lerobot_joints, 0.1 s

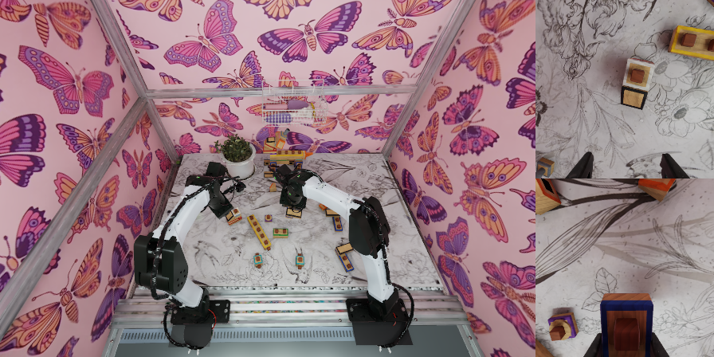R joints 39 122 104 -59 9 50, 382 -32 90, 27 2 -96, -20 -98 -8, 31. L joints -11 91 77 -62 -1 40, 332 243 147, 25 -4 -97, -75 -64 -17, 48. Camera -121 59 908, 62 1 -79, -1 -100 -2
{"right_j1.pos": 39.1, "right_j2.pos": 121.5, "right_j3.pos": 104.2, "right_j4.pos": -58.9, "right_j5.pos": 9.4, "right_j6.pos": 50.0, "right_grip.pos": 34, "left_j1.pos": -11.4, "left_j2.pos": 90.6, "left_j3.pos": 77.2, "left_j4.pos": -61.8, "left_j5.pos": -1.0, "left_j6.pos": 39.8, "left_grip.pos": 53}

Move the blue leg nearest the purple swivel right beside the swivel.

{"right_j1.pos": 40.4, "right_j2.pos": 130.4, "right_j3.pos": 108.3, "right_j4.pos": -56.7, "right_j5.pos": 8.2, "right_j6.pos": 39.0, "right_grip.pos": 0, "left_j1.pos": -11.4, "left_j2.pos": 90.6, "left_j3.pos": 77.2, "left_j4.pos": -61.8, "left_j5.pos": -1.0, "left_j6.pos": 39.8, "left_grip.pos": 54}
